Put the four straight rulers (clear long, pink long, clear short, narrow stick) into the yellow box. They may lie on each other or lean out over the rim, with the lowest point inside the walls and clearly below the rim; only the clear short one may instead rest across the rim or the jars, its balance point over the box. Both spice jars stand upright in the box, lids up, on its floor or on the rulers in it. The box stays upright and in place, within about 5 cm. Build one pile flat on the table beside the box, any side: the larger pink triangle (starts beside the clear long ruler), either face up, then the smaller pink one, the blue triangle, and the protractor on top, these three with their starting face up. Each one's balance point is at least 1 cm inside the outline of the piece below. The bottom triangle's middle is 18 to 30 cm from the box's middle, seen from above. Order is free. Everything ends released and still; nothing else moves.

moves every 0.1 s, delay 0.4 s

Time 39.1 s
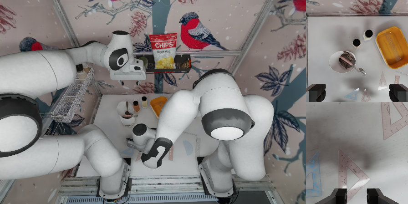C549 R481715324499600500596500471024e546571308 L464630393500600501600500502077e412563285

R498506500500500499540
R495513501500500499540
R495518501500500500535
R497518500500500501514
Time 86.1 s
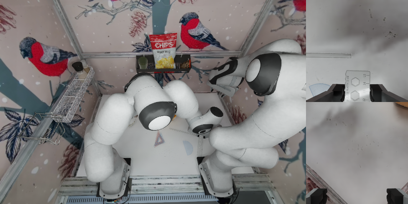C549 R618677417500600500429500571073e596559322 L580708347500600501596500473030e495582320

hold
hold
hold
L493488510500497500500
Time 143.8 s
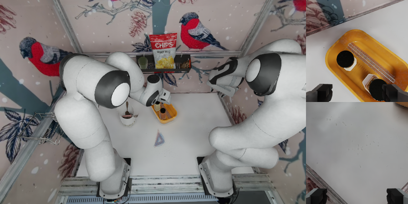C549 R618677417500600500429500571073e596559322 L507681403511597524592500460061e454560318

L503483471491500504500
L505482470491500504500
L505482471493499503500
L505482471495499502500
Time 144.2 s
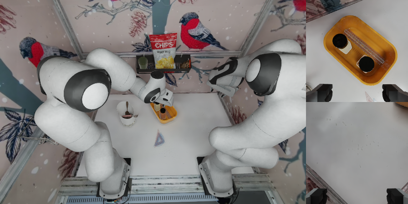C549 R618677417500600500429500571073e596559322 L508675391505599511592500460061e443558313

L503490483
L500497495
L499502502
hold
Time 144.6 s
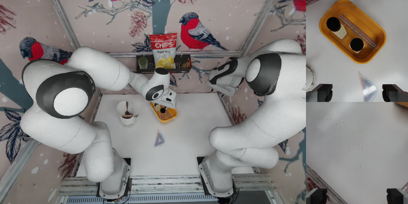C549 R618677417500600500429500571073e596559322 L511667378501600501592500460061e435557309

hold
hold
hold
hold
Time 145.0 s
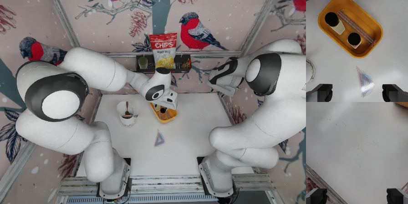C549 R618677417500600500429500571073e596559322 L511666377500600500592500461061e433557308

hold
hold
hold
hold
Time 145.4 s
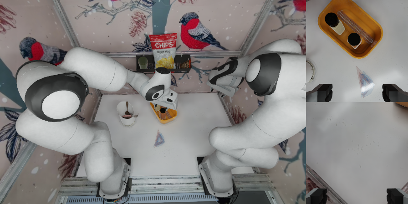C549 R618677417500600500429500571073e596559322 L511666377500600500592500461061e433557308

hold
hold
hold
hold
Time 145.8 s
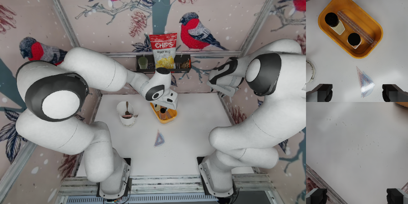C549 R618677417500600500429500571073e596559322 L511667377500600500592500461061e433557308

done
